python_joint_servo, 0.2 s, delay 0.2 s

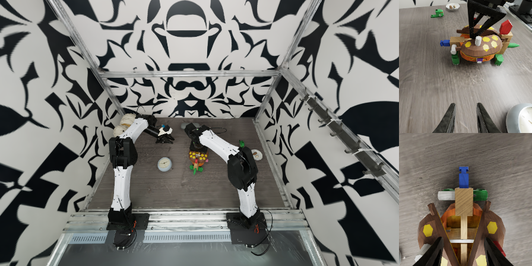R joints 37 117 102 -65 11 50, 367 -66 107, 25 -5 -97, -23 -97 -1, 50. L joints -6 141 127 -85 58 104, 429 118 120, -20 -83 -52, -97 22 1, 24. Camera -54 -57 801, 63 -1 -78, -1 -100 1
right.servo_j([0.646, 2.047, 1.776, -1.127, 0.201, 0.876])
right.gripper.move(0.050)
left.servo_j([-0.098, 2.468, 2.216, -1.488, 1.008, 1.807])
left.gripper.move(0.024)

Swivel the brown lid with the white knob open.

right.servo_j([0.675, 2.018, 1.739, -1.130, 0.209, 0.907])
right.gripper.move(0.081)
